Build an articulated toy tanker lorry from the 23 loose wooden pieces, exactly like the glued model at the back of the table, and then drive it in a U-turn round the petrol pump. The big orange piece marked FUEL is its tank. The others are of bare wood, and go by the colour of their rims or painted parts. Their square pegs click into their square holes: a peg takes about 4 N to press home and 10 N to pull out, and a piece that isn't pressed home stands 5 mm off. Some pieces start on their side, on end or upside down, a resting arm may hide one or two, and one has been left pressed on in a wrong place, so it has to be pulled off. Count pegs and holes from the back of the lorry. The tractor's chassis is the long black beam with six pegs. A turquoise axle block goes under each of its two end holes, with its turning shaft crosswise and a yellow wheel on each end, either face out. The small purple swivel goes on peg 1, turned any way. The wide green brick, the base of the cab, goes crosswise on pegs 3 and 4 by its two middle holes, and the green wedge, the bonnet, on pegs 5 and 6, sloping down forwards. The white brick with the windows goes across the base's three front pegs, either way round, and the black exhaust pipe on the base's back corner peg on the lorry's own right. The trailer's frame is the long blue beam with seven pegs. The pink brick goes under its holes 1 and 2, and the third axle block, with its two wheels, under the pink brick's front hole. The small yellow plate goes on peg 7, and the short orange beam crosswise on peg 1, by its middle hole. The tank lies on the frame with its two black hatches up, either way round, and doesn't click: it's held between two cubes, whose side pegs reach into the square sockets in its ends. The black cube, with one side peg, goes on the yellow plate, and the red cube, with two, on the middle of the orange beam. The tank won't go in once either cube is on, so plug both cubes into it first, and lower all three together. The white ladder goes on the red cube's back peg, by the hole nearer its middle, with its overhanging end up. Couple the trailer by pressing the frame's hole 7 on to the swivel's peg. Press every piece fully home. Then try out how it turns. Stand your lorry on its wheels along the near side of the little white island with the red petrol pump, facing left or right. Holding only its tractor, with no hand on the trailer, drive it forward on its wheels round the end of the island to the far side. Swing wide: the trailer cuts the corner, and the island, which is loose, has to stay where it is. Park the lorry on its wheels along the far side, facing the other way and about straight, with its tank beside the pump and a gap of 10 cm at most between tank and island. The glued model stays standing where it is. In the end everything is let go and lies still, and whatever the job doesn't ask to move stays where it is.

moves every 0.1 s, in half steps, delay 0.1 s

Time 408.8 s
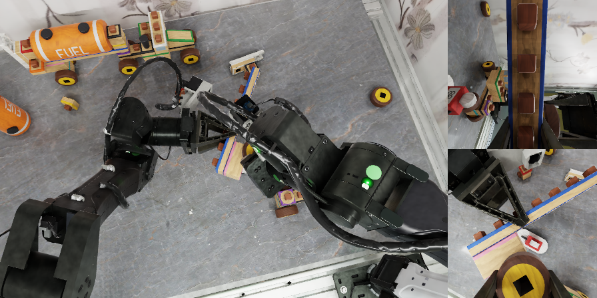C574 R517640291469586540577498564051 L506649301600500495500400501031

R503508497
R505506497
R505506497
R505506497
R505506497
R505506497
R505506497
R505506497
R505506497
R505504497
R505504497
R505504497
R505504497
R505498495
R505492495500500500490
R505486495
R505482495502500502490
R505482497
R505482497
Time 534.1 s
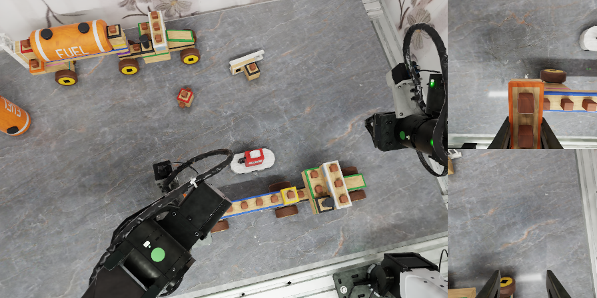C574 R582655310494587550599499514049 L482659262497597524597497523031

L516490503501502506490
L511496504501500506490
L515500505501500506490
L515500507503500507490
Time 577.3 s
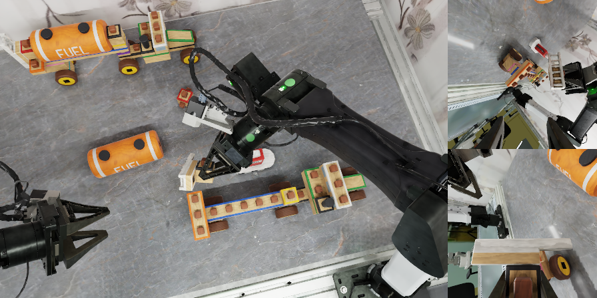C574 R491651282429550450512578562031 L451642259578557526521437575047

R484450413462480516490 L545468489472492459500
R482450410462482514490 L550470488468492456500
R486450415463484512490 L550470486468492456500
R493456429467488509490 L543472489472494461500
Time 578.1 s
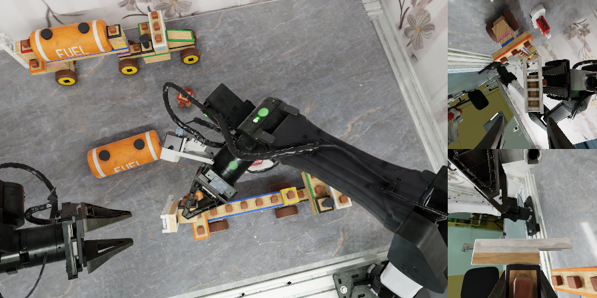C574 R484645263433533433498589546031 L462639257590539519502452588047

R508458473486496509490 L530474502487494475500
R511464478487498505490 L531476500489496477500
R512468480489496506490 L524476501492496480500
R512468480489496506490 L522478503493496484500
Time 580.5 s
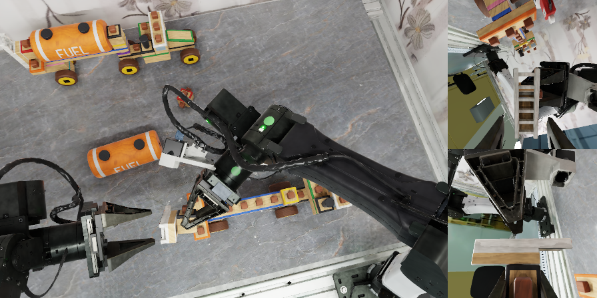C574 R485639259433525430493592539031 L471636257594528518493461592047

L511506504
L523508507
L525510505
L523508507
L518506512503496503500
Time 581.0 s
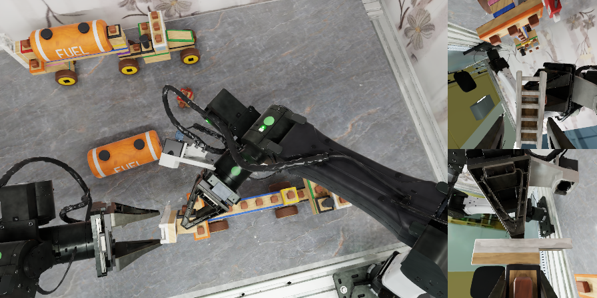C574 R485639259433525430493592539031 L474637257595527516494463593047

L518508512503496503500
L515508514505496505500
L510506512505496505500
L510506512507496506500
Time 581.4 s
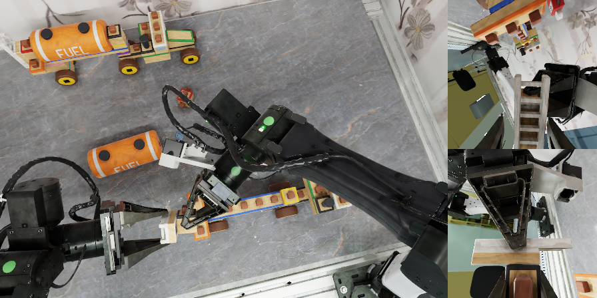C574 R485639259433525430493592540031 L477637258595526516494464593047

L512508511505496505500
L510510508505496505500
L506506510505496505500
L500504508507494506500
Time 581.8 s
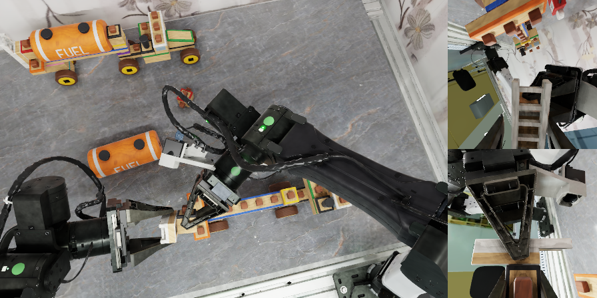C574 R485639259433525430494592540031 L479638258595526516494464593047

L499504506507496506500
L499504506507496506500
L499506504507496506500
L499504504505498505500
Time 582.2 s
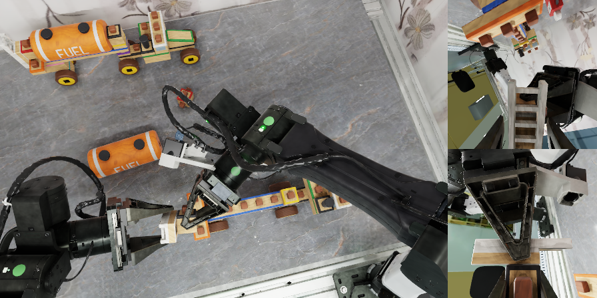C574 R485639259433525430494592540031 L479638259595526517493463593047

hold
hold
hold
hold
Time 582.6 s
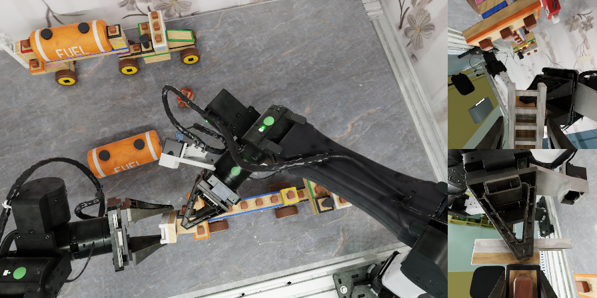C574 R485639259433525430494592540031 L479638259594528519493462592047

L500498500502500500460
L500498500500500500460
L500498500500500500470
L500498500500500500470
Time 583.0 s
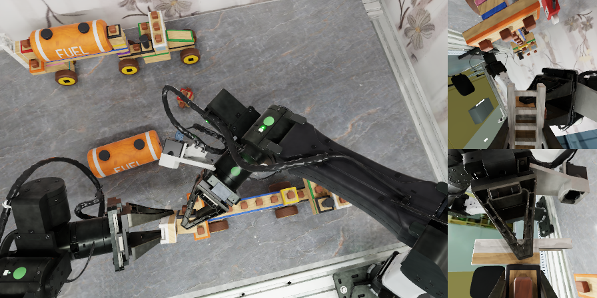C574 R485639259433525430494592540031 L479639259594528519493462592031

L500498500500500500470
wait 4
R506502501497500495490 L497500503
R510504500495500493490 L492502507500496502490
R514506501494502490490 L488504508499494504490
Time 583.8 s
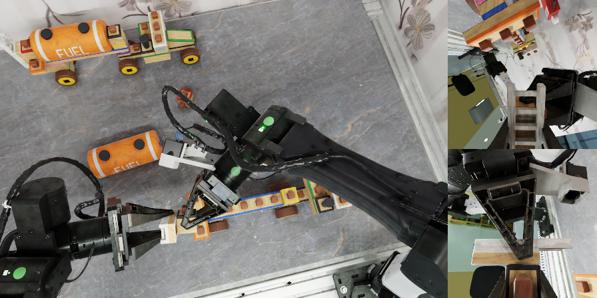C574 R485639259433525430493592540031 L479639259594528519493462592031

R518506502492504488490 L486506509499492504490
R522508501489504483490 L483506513501490506490
R527510500488504481490 L478508516501488506490
R529512496486504479490 L476510517500486508490
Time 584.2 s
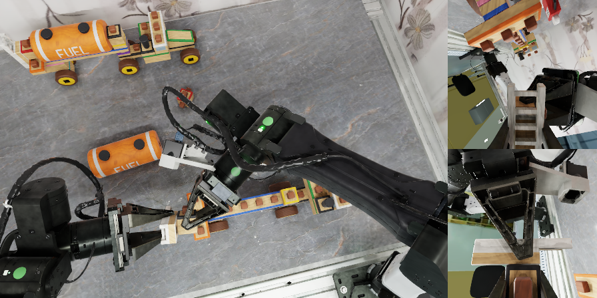C574 R485640259433525430493592539031 L479639259594529518494462592031

R534514495485506474490 L471512520500484508490
R538516496482506471490 L466514523500482510490
R542518497480508469490 L464516525500482510490
R540514496481506473490 L466512525502482511490
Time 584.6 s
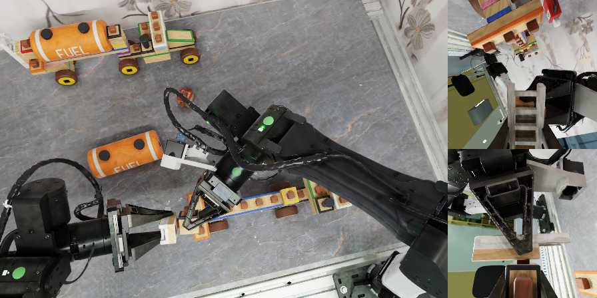C574 R487641259433526430498593537031 L478640259593531521492463593031

R524504493491502484490 L483506515503492507490
R511494496497502493490 L492502509
R508494500 L492500507
R506494501 L492500507
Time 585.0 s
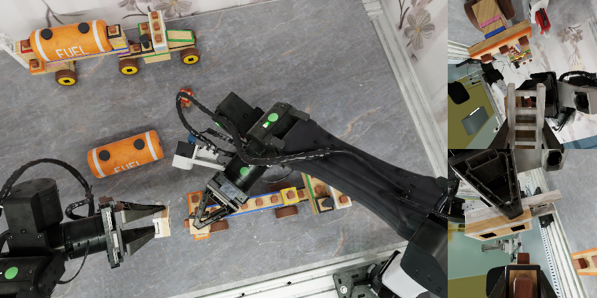C574 R490643259435528430508595530031 L475641261591534525489462592031

R506492501 L493502505
R503490503 L495502505
R504488501 L497502503
R504488501
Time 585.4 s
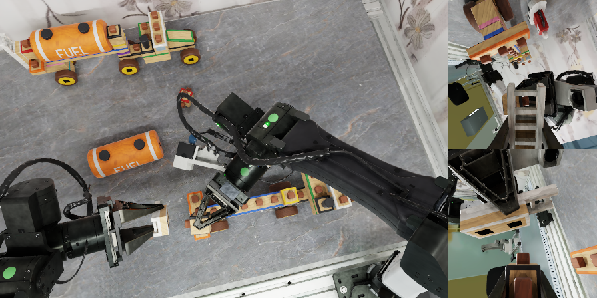C574 R490643259435528430508595530031 L475641262590534526488462592031

R504490501
R502494500
hold
hold
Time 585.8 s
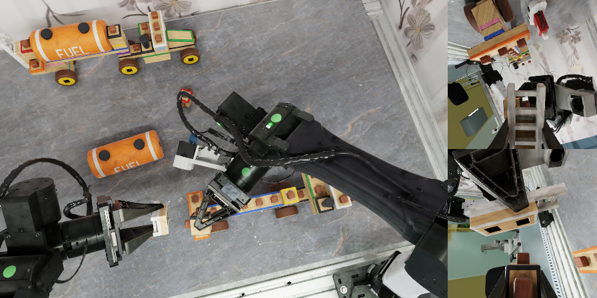C574 R491642259434528430508595531031 L475641262590534526488462592031

hold
R516502501 L486500499500498502490
R532504505502502498490 L470500498497498503490
R558508517509506496490 L462512498491498512490
R576510527518510494490 L467526493486502519490
R561506519517506496490 L481530484486504517490
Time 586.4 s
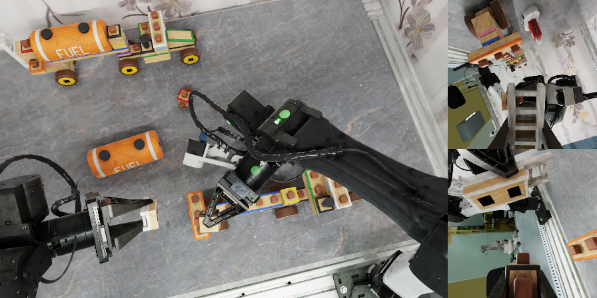C574 R496643260433530432511594531031 L470641264588537528487462592031

R560510523522508494490 L490540481483504523490
R564516528524510491490 L493546484482502529490
R564520528525510489490 L494546490482500529490
R570518537528516485490 L495550493480500535490
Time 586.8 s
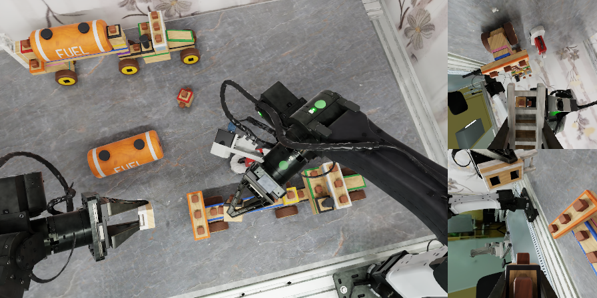C574 R506643265430539441517590540031 L467645264584549525491467594031

R571520542532518482490 L497554493477502540490
R557520531526514485490 L499544494480500535490
R558520537528516484490 L495548495479500539490
R560524544531518480490 L493552492478498544490
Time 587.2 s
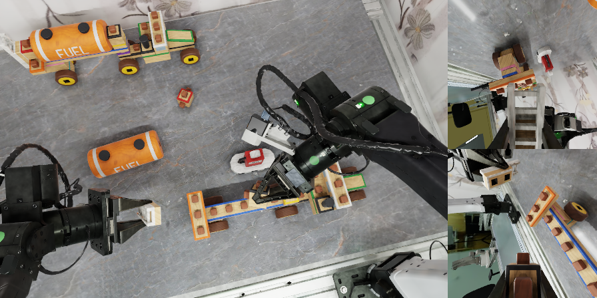C574 R517644271427551455528583548031 L467651265574564521497472596031

R569528550534524477490 L493558494477500550490
R572524554536528475490 L491558494478500555490
R570524554536530473490 L485560493480498557490
R568524555535530471490 L481558494481500559490
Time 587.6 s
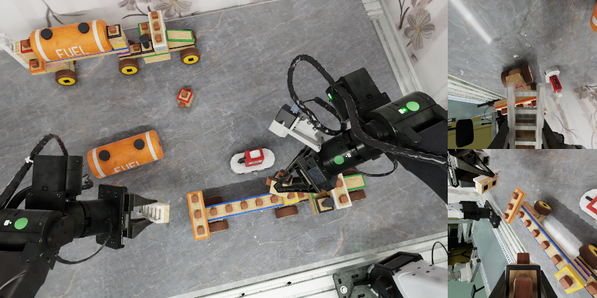C574 R528646277429565473543571556031 L467657266558580514505480598031

R569524558531532470490 L479558493483500560490
R569524562531534470490 L477556495485500560490
R571524562529536469490 L473556492489502561490
R571522560529538469490 L471554492490504563490
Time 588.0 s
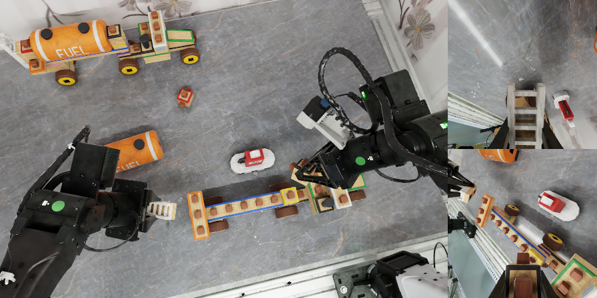C574 R539648283436577495561555557031 L467665267536593508512487598031

R572518563529538469490 L469554493492504564490
R574518565529540469490 L468552495495506562490
R575516569529540469490 L466552495499506561490
R579516570527540469490 L464552496501508562490
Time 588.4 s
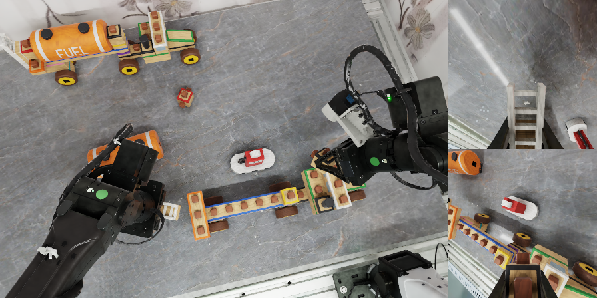C574 R551651289449585515578538550031 L466673268510599505519494598031

R583514573528542467490 L465550499504508556490
R586512574528542467490 L467550501505508552490
R563506559522530476490 L471532500504506538490
R565504559521530478490 L475536495503504533490
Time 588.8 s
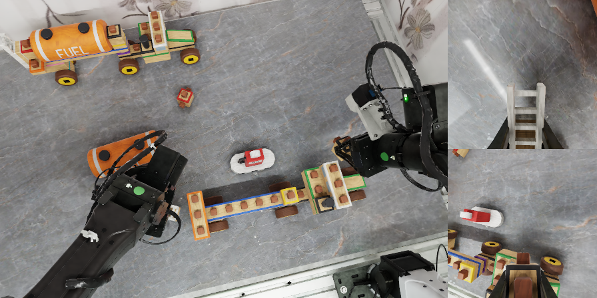C574 R562653296467589532591521537031 L464680268488599506526497597031

R563502559521528480490 L475538491502504527490
R556504553518524481490 L479538485499504524490
R550502552518522483490 L479538481498502520490
R545500548517518487490 L481534484499500516490
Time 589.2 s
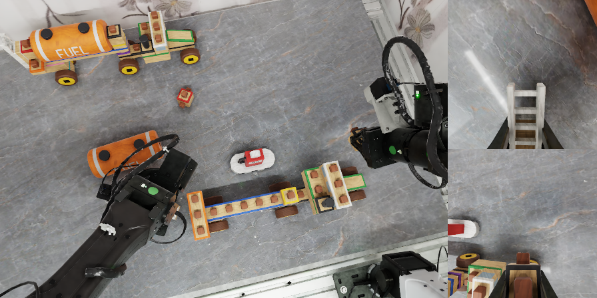C574 R571654301479589540596510527031 L463684270480598508528497596031

R543502546515516489490 L483532482497500514490
R540502543513514488490 L484530480496500511490
R525502536510510492490 L484524480496502511490
R521504533508508491490 L484518478496502511490
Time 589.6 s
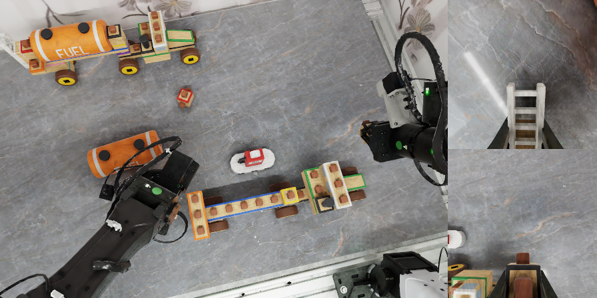C574 R577654305486588545598505520031 L463687270479597509527497596031

R520504531508508493490 L484514478496502511490
R524506532508508493490 L482514478495502513490
R523506534508506493490 L483514476493502513490
R523506534508506493490 L483514476493502513490
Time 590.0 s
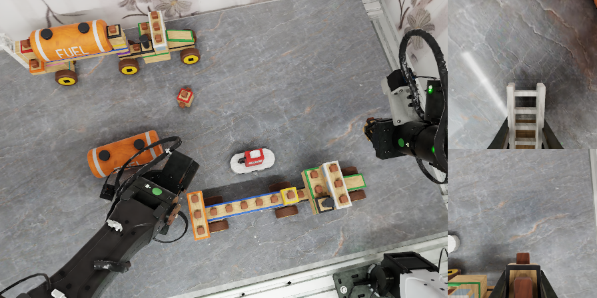C574 R579654306489588547598503517031 L463687270479597510527496596031

R520506531508504493490 L484510478494500511490
R515504528506502493490 L487506485496500507490
R509504524505502495490 L492500490
R507504524505502495490 L495500493
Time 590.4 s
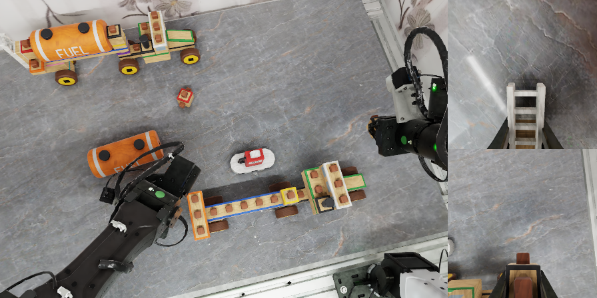C574 R581655307491587548599502515031 L462689268475596509528499596031

R507502524505500495490 L497498493
R507502524505500495490 L497500493
R504500519505500497490 L497500493
R503496513 L497500495
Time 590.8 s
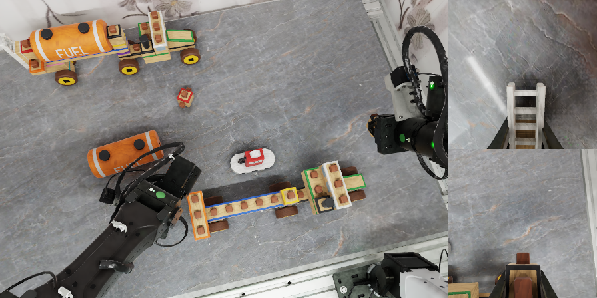C574 R581656309492587548599501515031 L461689268474596509528499596031

R502494509 L497500495
R501496504 L497500495
L497500495
L497500495
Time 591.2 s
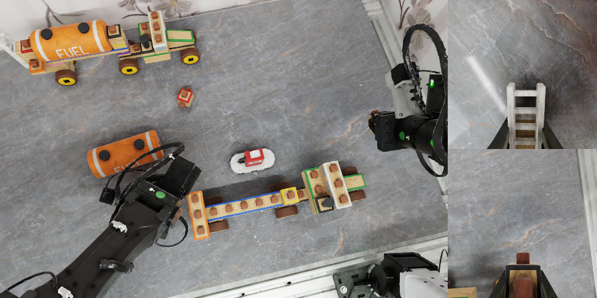C574 R582655310493587550599500515031 L461689268474596509528499596031

L497500495
L497500495
L497500495
L499500496
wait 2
L500500500498500500517
L500500500498500500517
L500500500498500500515
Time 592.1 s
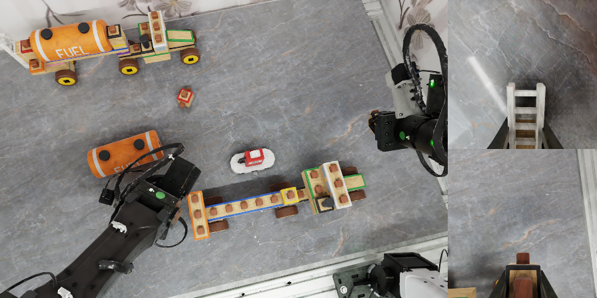C574 R582655310493586550599499515031 L461689267473596507528501596038

L508498512
L511498517507500495500
L511498517507500495500
L513490517507500495500
L513482515507500495500
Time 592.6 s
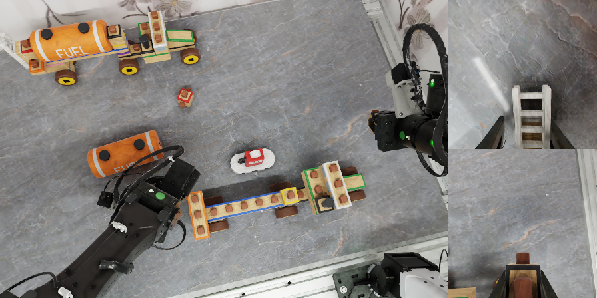C574 R582655310493586550599499515031 L460689266472596505528503596046

L514468513505500497500
L514456511505500497500
L513450507
L512450503
